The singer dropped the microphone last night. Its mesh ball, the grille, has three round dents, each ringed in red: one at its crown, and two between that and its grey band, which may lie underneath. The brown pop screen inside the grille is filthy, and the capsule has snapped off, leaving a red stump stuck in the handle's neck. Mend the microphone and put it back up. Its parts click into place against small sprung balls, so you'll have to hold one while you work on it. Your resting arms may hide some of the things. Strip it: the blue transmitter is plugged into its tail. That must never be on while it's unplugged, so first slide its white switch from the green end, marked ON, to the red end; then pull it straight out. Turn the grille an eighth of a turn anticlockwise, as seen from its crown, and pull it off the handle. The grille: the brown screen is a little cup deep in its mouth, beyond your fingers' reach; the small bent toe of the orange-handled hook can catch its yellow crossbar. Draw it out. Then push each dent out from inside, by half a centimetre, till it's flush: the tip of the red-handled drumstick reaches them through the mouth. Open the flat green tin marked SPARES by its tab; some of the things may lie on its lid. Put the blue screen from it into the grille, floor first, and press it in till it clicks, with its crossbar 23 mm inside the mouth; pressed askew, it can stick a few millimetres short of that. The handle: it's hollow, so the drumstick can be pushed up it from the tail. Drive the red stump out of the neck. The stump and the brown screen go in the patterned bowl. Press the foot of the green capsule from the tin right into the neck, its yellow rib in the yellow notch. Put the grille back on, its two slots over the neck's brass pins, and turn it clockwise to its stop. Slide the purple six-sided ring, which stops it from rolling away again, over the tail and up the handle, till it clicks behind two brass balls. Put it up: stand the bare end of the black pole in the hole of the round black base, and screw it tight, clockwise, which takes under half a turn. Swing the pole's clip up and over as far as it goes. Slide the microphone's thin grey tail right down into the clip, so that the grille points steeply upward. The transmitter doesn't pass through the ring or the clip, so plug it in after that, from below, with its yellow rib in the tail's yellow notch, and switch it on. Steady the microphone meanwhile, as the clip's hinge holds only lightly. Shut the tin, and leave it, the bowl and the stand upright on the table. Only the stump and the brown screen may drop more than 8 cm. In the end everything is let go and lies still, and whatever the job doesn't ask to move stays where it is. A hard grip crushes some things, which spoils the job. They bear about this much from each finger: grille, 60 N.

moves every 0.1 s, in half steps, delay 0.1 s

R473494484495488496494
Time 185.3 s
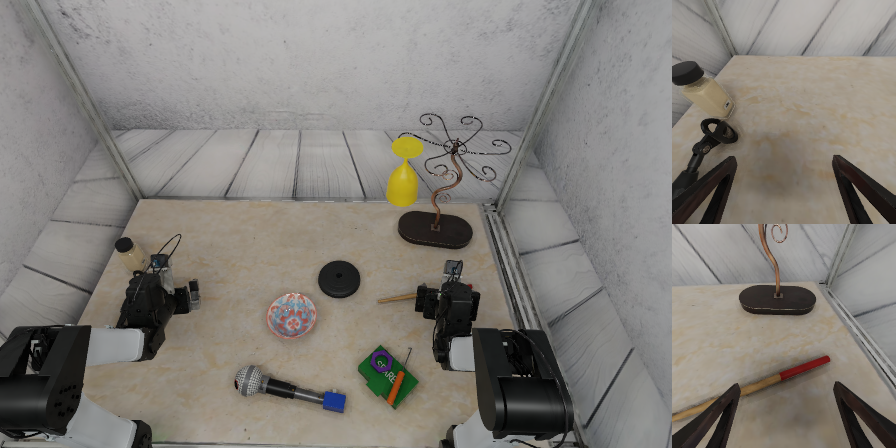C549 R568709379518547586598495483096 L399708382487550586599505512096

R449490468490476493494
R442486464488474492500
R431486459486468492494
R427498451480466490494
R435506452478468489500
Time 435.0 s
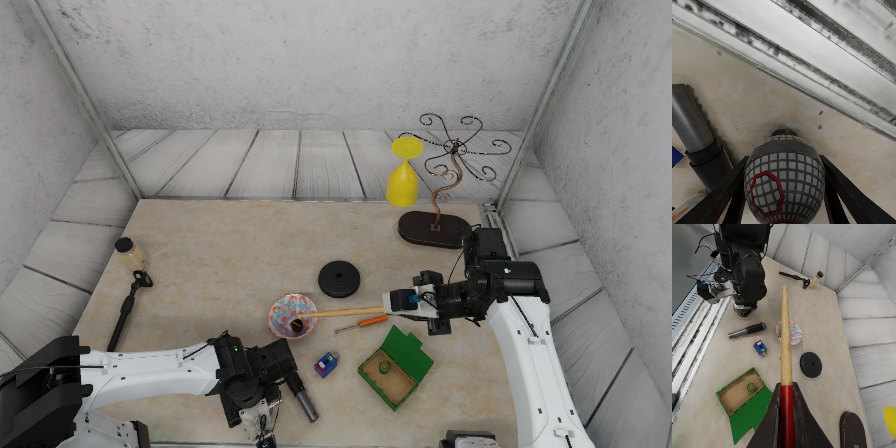C549 R524658335421558519493460591012 L460719311502600503410503456064

L484508489495506509524
L485508487495508511524
L484506489495506509516
L486504490495506509500
L490500493498504506500
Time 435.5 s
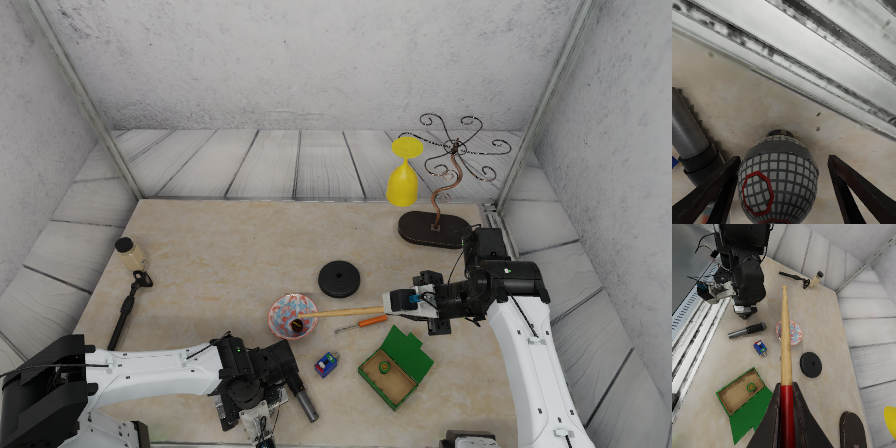C549 R524658335421558519493460591012 L459720310500600502410501457087

L493500496
hold
hold
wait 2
R497508518 L499474502
R494514536500502500490 L499448502
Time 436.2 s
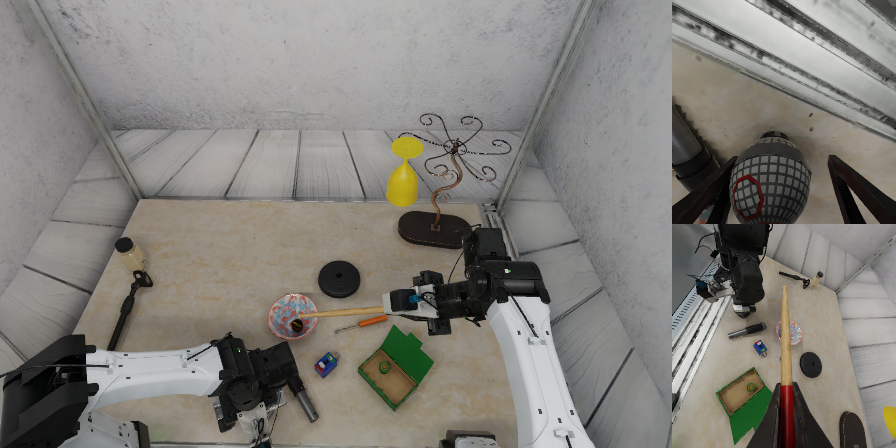C549 R524657335421558519493460591012 L457720309498600501409498459087

R494498557 L503418503
R496482570 L509398505
R496476555 L504402493501488496500
R497478530 L495414482502478501500
R496490507 L488436471501462504496
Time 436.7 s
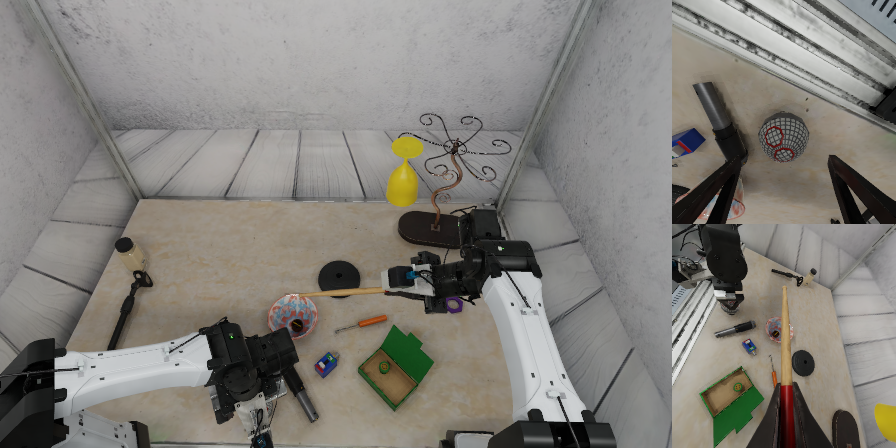C549 R524656345421558521495460592012 L459706310499600502409499458087

R495494503 L489448466503450505500
R495494503 L494458471503440503495
R495494503 L497462476506436502500
R497496503 L502462480509434498495
L505460483509434496500
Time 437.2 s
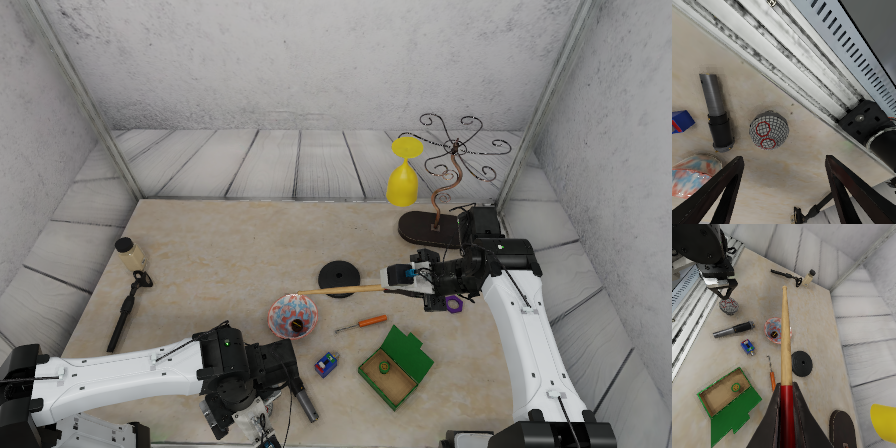C549 R523655345421558521494459591012 L458699304493600501423495436080

L507462483509434496495
L508464488509432496500
L507468490511432497495
L509472492511432497500
L510476495511434497500
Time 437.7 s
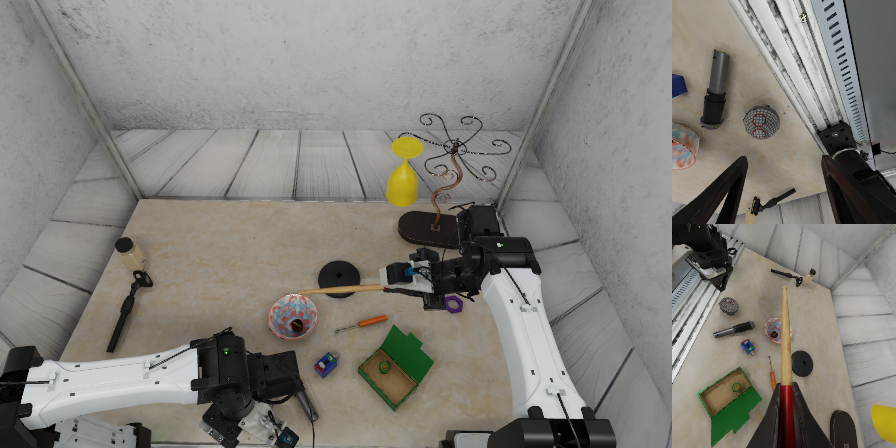C549 R523655346421558520494460592012 L458695300490599503450498413073

L511478497511434497500
L513482500511434497495
L513482500511434497495
L514484502511434497495
L513486504513434498500
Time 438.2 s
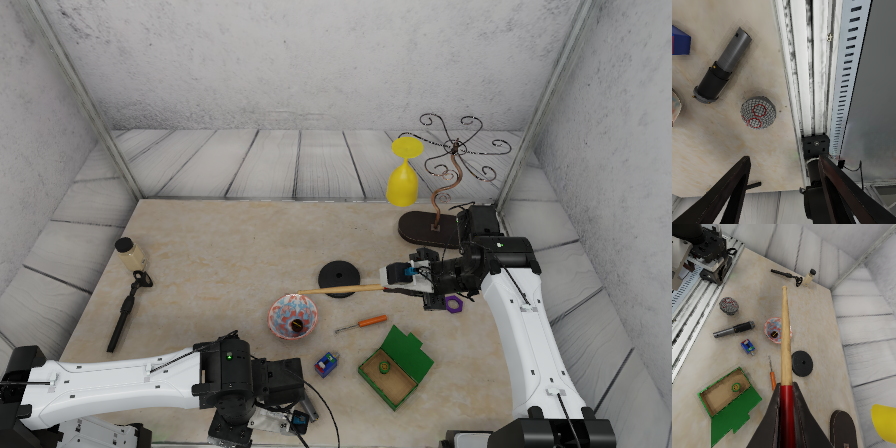C549 R523655346421558520494460592012 L459692298488599504484502401067

L517488507514436496495
L516488509516436496500
L517490513516436496495
L518490516516436496500
L518492518516436496500
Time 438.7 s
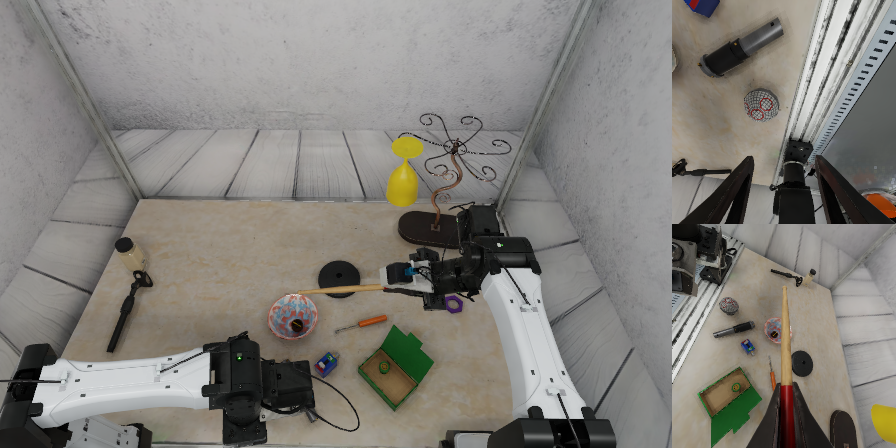C549 R523655346421558520494460592012 L461691299485599506520509402060

L518494518516436494500
L517494520518436495500
L517496522518436495500
L517496526518436495500
L519498528518436495500
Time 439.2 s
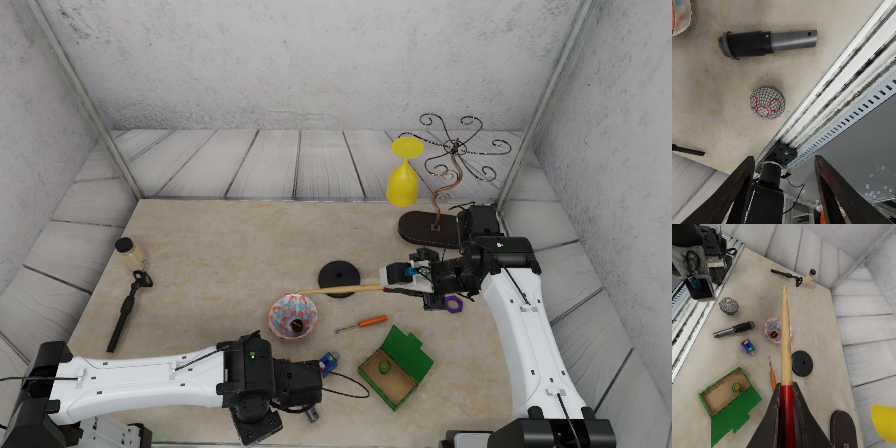C549 R523655346421558520494460592012 L463692300481598507554516418059

L520500531521436494500
L520502533521436494500
L521502535523436494500
L524504540523436492500
L527506543523438492500
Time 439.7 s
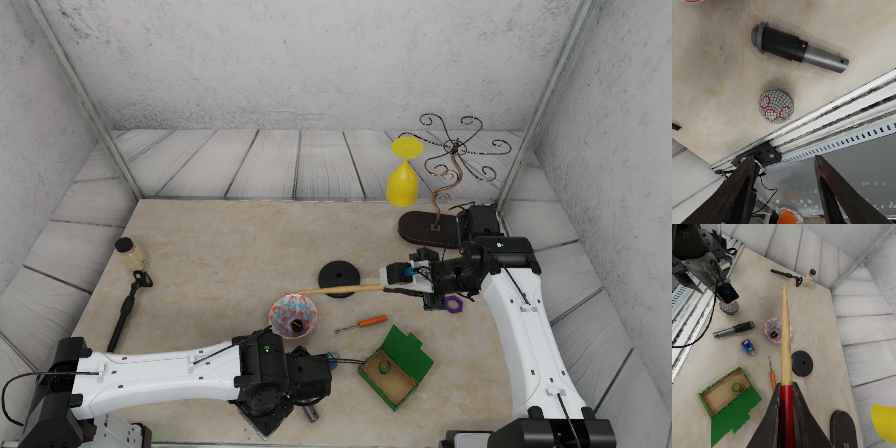C549 R523655346421558520494460592012 L464694304478597508577523440059

L527508543524438490500
L528508546524438490500
L528508546526438491500
L528508546526438491500
L528510546526438491500
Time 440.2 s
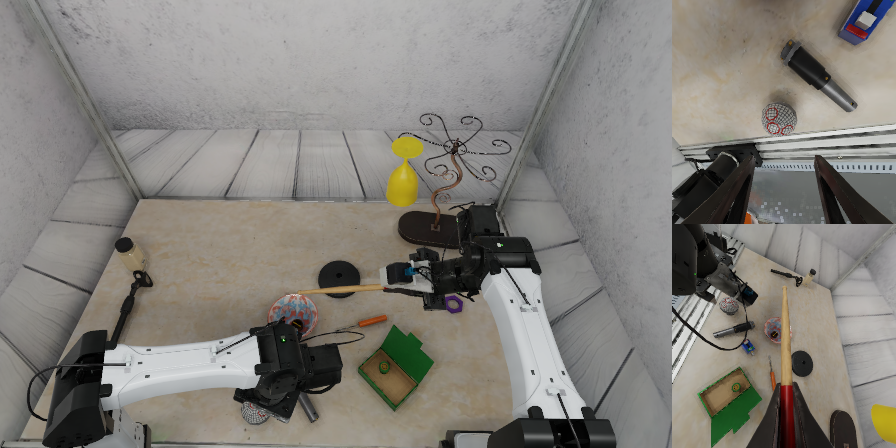C549 R523655346421558520494460592012 L467697310475596510593527476059

L528512548526438489500
L528512552528440489500
L530514555528440489500
L529516557528440491500
L524510547523454492500
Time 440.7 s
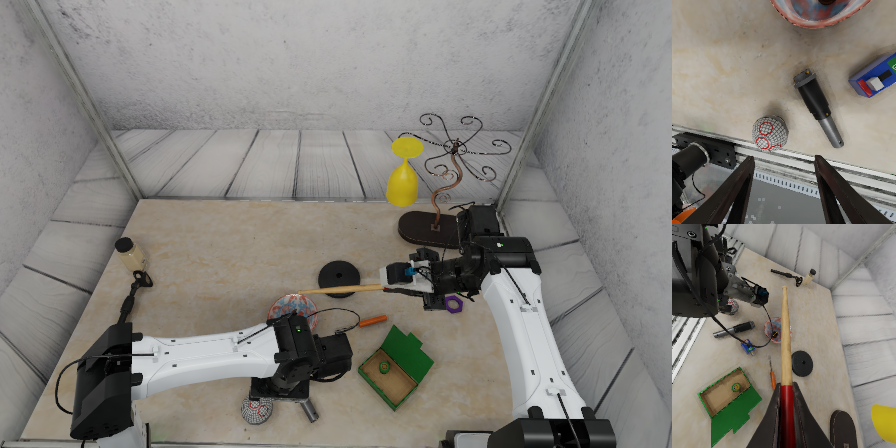C549 R523655346421558520494460592012 L470701315473596511596526508059

L521508544521458492500
L519506541521462492500
L519506541521462492500
L517504534519470493500
L514504531516474494500
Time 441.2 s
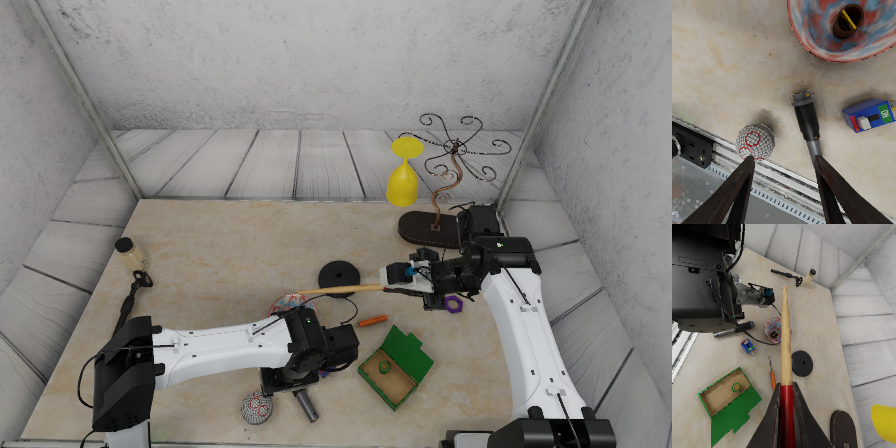C549 R523655346421558520494460592012 L472704320472595513592523531059

L514502531516476494500
L515504534516474494500
L515504536516472494500
L515504536516472494500
L512502531516478496500
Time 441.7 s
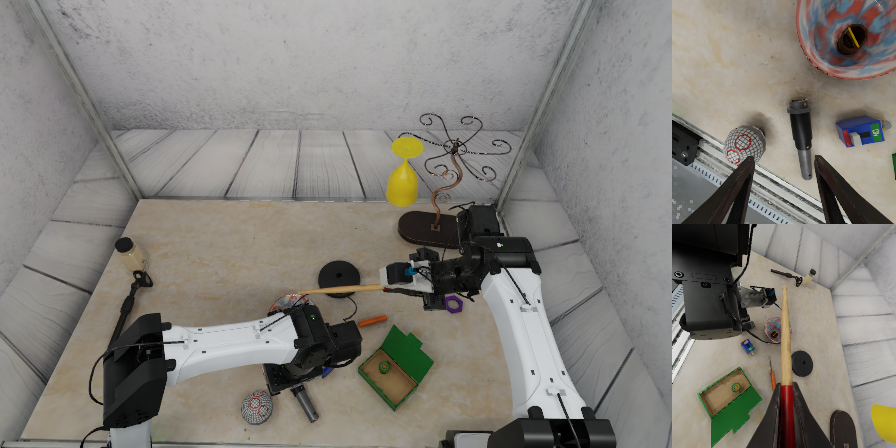C549 R523655346421558520494460592012 L474705323471595513588520544059

L510498524513486498500
L507496519511490497500
L507496519509494496500
L508496517509494496500
L506496516509494498500
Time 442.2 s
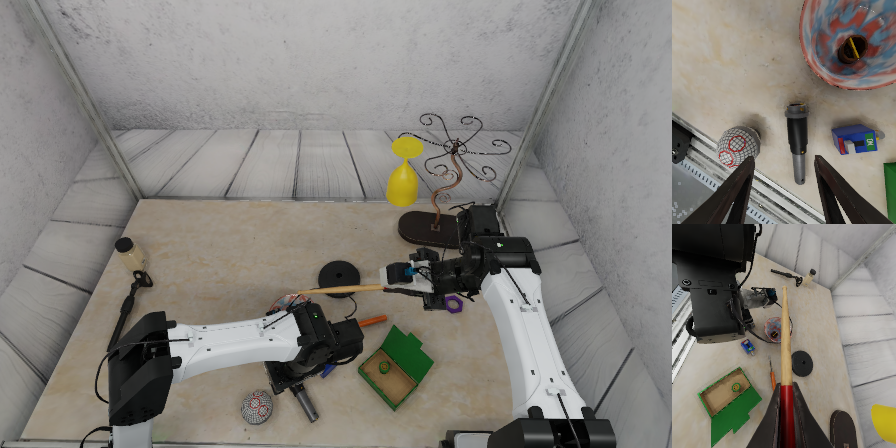C549 R523655346421558520494460592012 L474706324471595514585518549059

L506496514507496498500
L503496511
L500500506
hold
hold
